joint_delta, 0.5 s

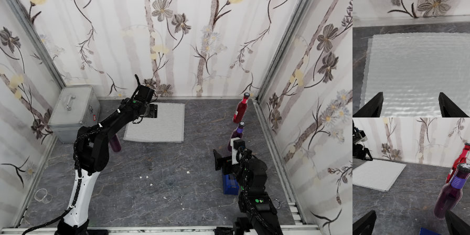R joints 2 33 17 2 -11 -3, 280 -260 192, 94 24 -25, 25 -97 0, 94. L joints -24 136 120 -39 -11 -19, 564 89 99, 61 -4 -79, -6 -100 1, 76. Camera -120 -48 891, 63 -1 -78, -1 -100 1

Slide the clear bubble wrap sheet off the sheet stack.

L494571592437504488501
